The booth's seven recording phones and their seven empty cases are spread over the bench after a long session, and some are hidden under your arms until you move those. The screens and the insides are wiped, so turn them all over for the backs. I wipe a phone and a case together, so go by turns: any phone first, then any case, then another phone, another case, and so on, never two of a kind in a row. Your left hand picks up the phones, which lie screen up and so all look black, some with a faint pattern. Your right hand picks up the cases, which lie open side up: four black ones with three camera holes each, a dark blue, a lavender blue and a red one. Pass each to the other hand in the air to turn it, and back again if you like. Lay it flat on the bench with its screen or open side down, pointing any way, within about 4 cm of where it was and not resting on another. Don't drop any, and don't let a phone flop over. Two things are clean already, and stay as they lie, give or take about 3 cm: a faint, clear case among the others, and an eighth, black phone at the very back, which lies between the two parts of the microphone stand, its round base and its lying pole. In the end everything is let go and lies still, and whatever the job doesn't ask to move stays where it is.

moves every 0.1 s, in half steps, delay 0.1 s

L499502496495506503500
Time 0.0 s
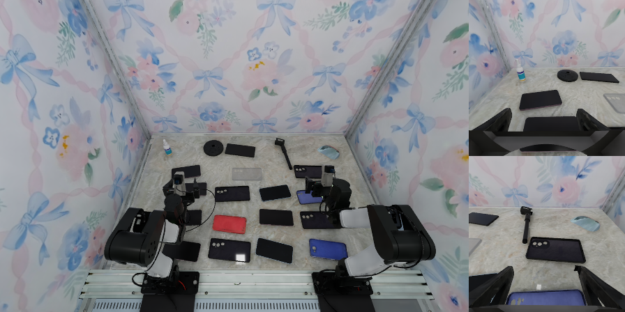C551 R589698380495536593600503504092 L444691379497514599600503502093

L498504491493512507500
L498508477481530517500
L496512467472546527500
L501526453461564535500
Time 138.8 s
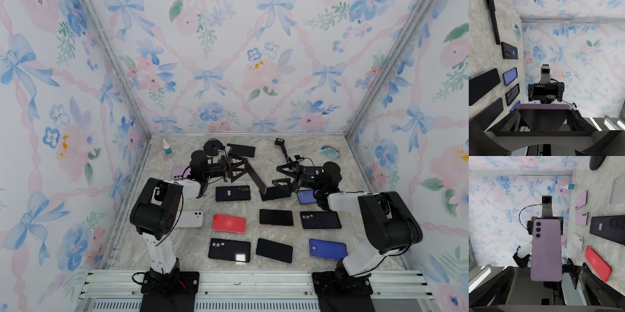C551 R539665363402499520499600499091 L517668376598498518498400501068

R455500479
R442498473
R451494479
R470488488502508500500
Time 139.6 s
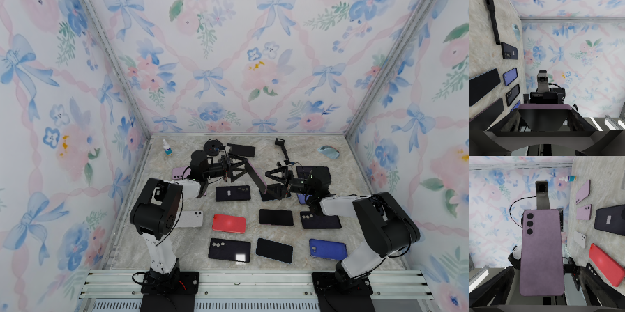C551 R528667358402501518500600496091 L517668376598498518498400500068

R502484500504504501500
R502484498506504501500
R491486494
R482492488
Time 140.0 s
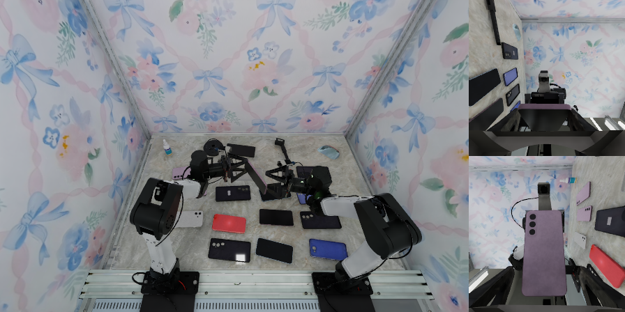C551 R529666358402500520500600498091 L517669376598499518498400501068

R474498487
R474500487
R485500495
R494498499
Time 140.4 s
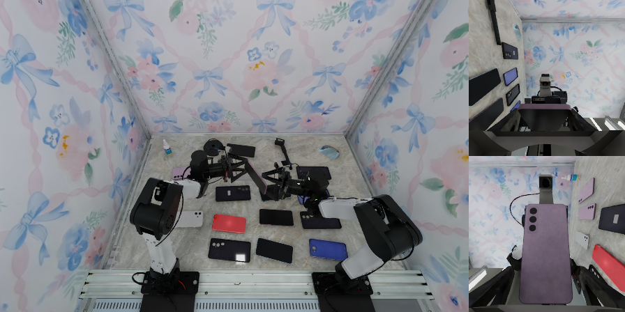C551 R524666356402500519500600498091 L517669376598499518499400501068

hold
hold
hold
hold
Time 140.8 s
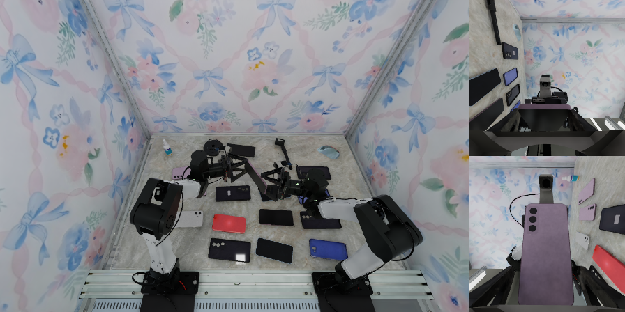C551 R524666356402500520500600499091 L517669376598499518499400501068

R500500500500500500460
R500500500500500500460
R500500500500500500460
R500500500500500500460
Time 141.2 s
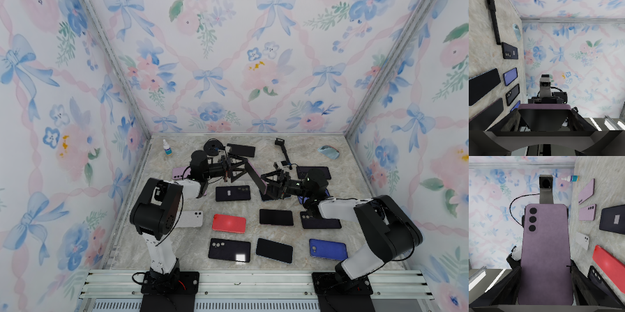C551 R524666356402500520500600499068 L517669376598499518498400501068

R500500500500500500460
R500500500500500500460
L498500498500500500525
L498500498500500500525
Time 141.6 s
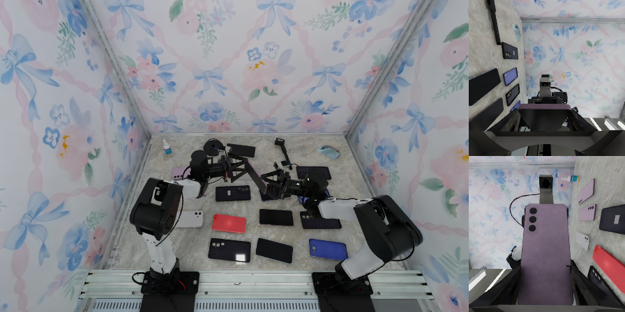C551 R524666356402500520500600499068 L517668376598499518498400501069

L493500495500500500522
R500492502 L487508493
R500492502 L461510478
R500492502 L435510465
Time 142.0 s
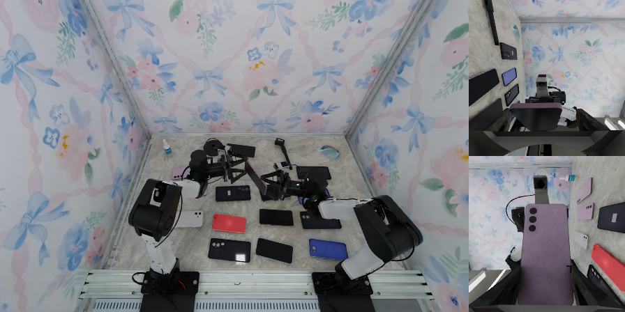C551 R524667356402501520500600497068 L517667375598498519498400500091

R496494499 L406512470498496500500
R494494499506498499490 L389512485498492500500
R469508482520490492490 L382514512496482499500
R445520467534480482490 L378516530496476501500
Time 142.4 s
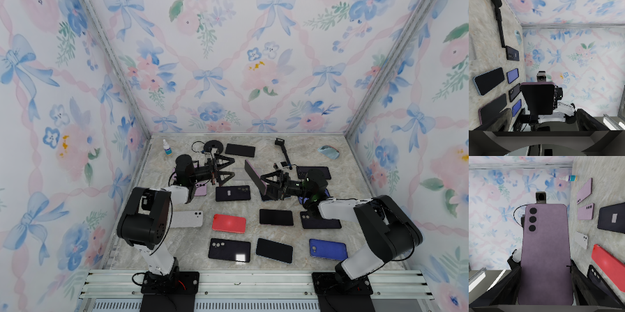C551 R524667355402501520501600498068 L502666373597498525498400499091

R410538446554468472490 L401516530494478501500
R388550438570462462490 L422518524494482499500
R376562434581458456490 L460520509494492499500
R375580432587458451490 L482520499494498499500
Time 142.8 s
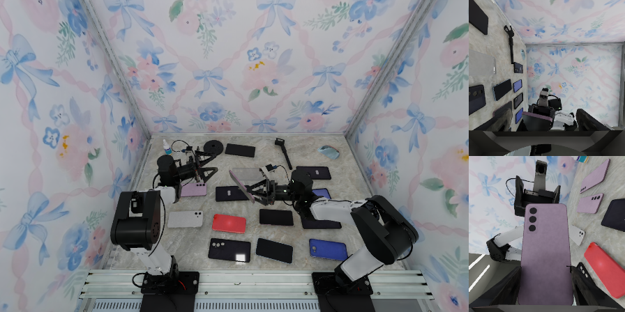C551 R509671345401511505512596524068 L486665379592497538498400497091

R378592434587458447490 L493522497492502500500
R382598435588458445490 L495524495490502500500
R384600435588458443490 L494522497490502500500
R386600436588456443490 L494522497492502500500
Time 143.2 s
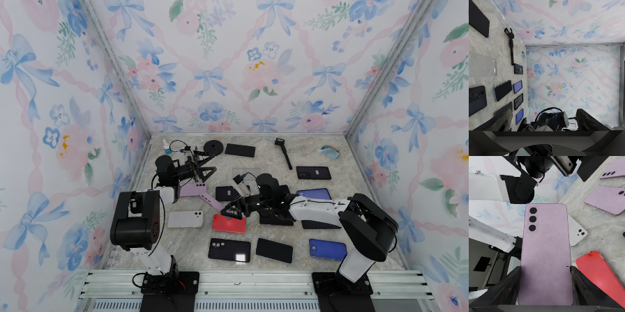C551 R484683329408538490521569570068 L485665379592497538498400497091

R388598436588456443490 L494522497492502500500
R391598439588456443490 L494520499492500500500
R406598448581462448490 L498516500
R421596457572466451490 L500512502
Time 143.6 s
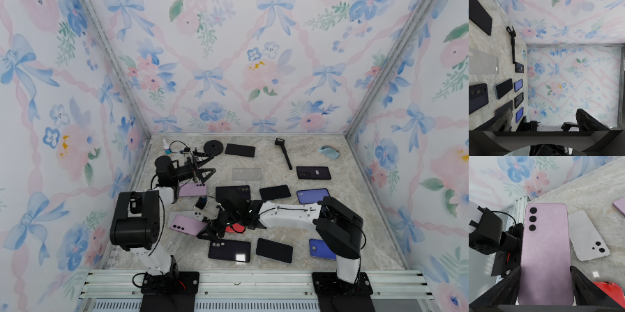C551 R465693317421560491514533594068 L485667379592498538498400499091

R455602479552478461490 L500508502
R478604498536486472490 L500506502
R499592508520494481490 L500504502
R499576514510498490490 L500504502
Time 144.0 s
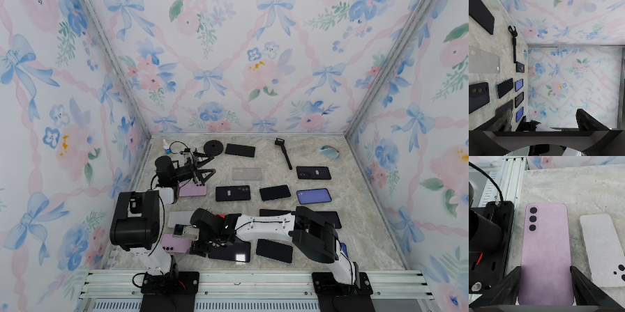C551 R457708310433574498503505600068 L485668379592498538498400500091

R496548509
R492532509
R493526505
R495530503
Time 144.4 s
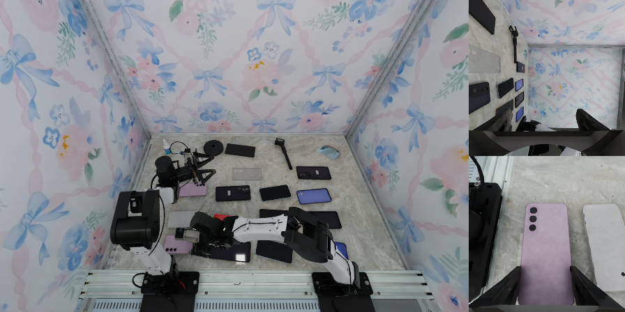C551 R457714311436577501502501600068 L485668379592499538498400501091

R498534502
R500534500
R500530500
R500526500
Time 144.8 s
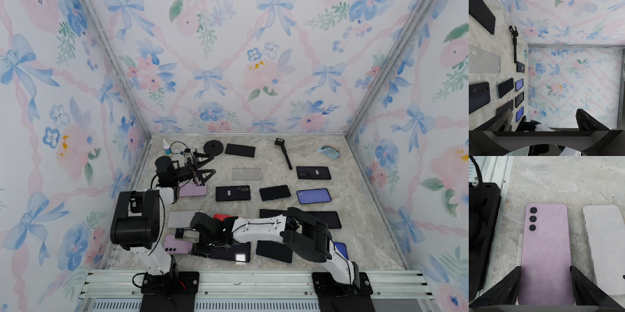C551 R457715312435576501502500600068 L485668379592499538498400501091

R498524500
R500524500
R500522500
R500514498
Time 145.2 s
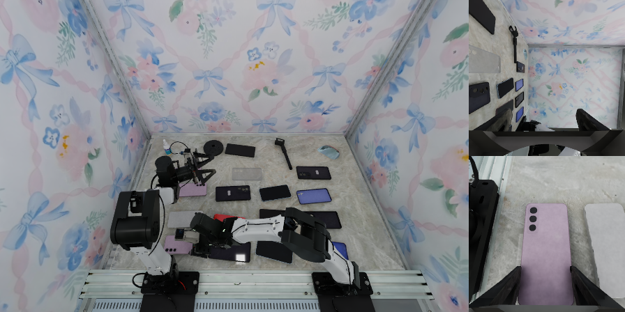C551 R457717312436577501502500600068 L485668379592499538498400501091

hold
hold
hold
hold
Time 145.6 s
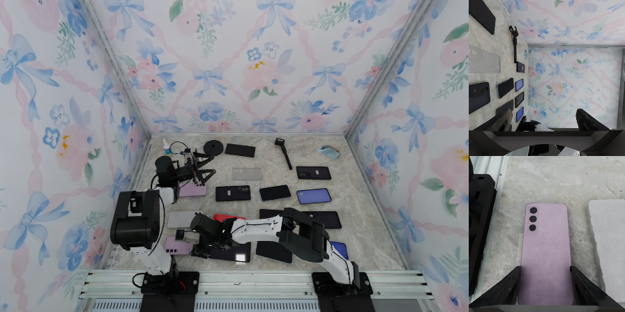C551 R457718311436577501502501600068 L485668379592499538498400501091

hold
hold
hold
hold
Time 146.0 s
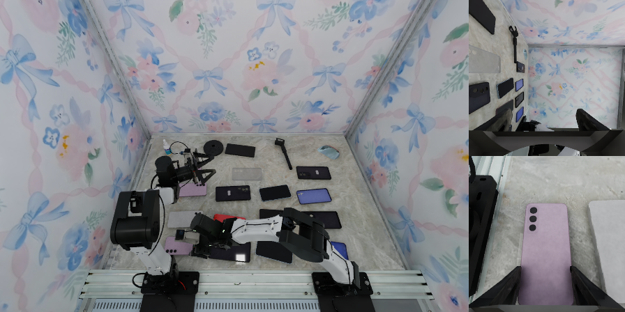C551 R457718311435576500502501600068 L485668379592499538498400501091

R502498502500502500524
R500498500500502500524
R502490500500502500522
R506486499
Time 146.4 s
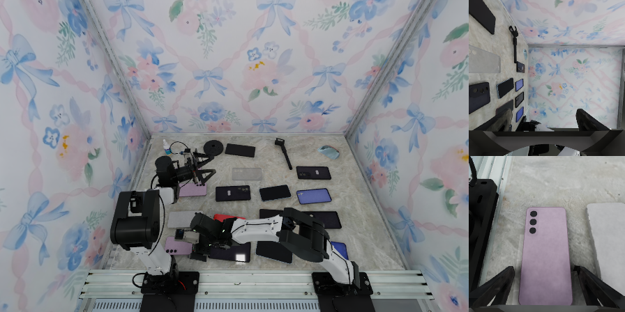C551 R456717312434575501502501600091 L485668379592499538498400501091

R511454498
R513420498
R544404494500502492500
R567392492501504492500
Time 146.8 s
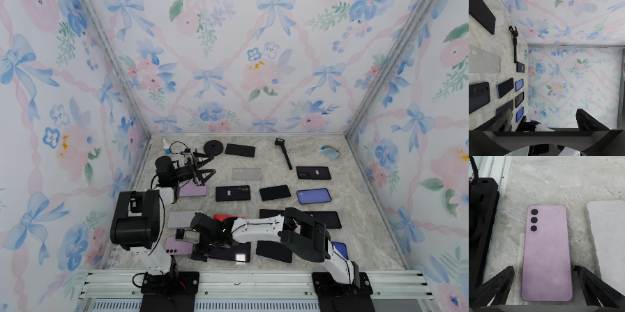C551 R458713311436577500502502600091 L485668379592499538498400501091

R619420486500508488500
R667468479498510477500
R696506476498512469500
R695516480498514467500
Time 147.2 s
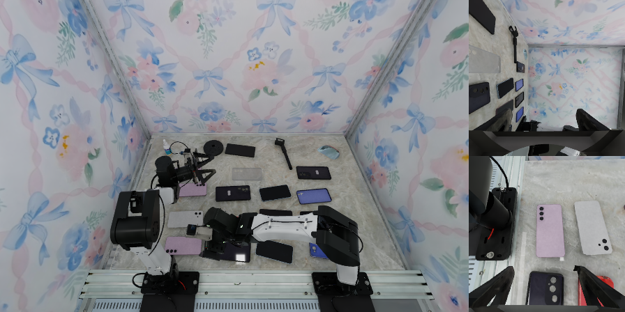C551 R473702308437578501504502600091 L485668379592499538498400501091

R666506484501514474500
R636500489502512478500
R591500495503508482500
R560508497501506484500
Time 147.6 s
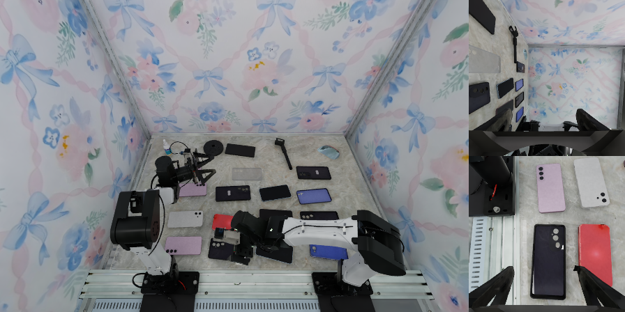C551 R497701306444583504510502599091 L485668379592499538498400501091

R539512499501504486500
R533512500501504486500
R529510499500504488500
R526508501502502488500
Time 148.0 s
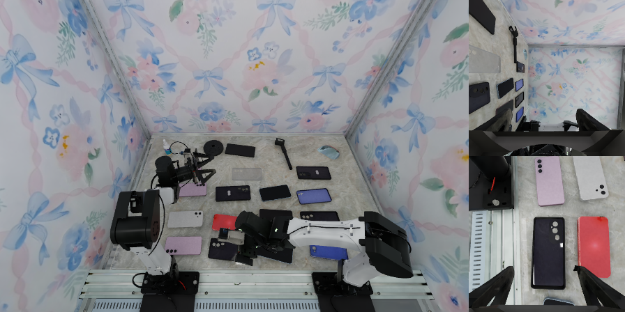C551 R499701305446584504511502599091 L485668379592499538498400501091

R524506501502502490500
R522506500501502492500
R516502499
R508502500
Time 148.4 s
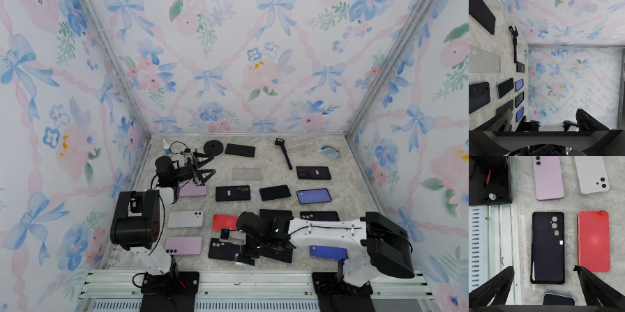C551 R502702305449586505512502599091 L485668379592499538498400501091

hold
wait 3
R494514501
R489528502
R481552505
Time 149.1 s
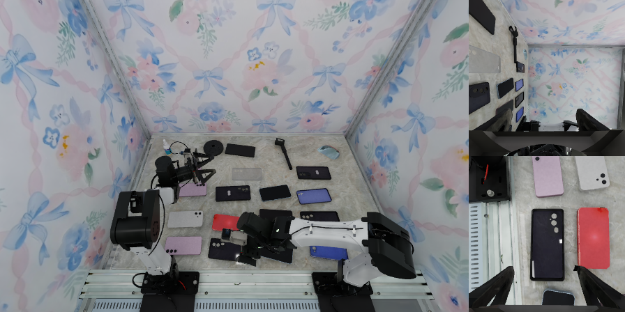C551 R503703305450586505512501599091 L485668379592499538498400501091

R474572507
R475576505
R478562506
R478542506
